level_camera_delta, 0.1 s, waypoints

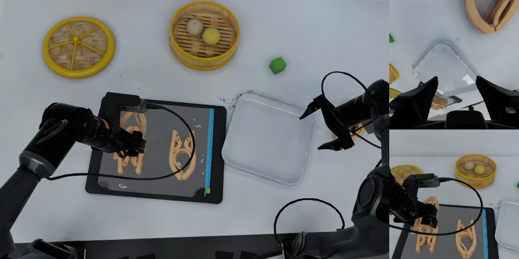R 356 818 304, -34 94 -1, 50 17 -85, 84. L -116 755 238, 31 94 11, -93 28 23, 63. Camera 901, 5 94 35, 100 -5 0

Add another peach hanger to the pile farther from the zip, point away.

R553504511503488485501 L493521500493491515494
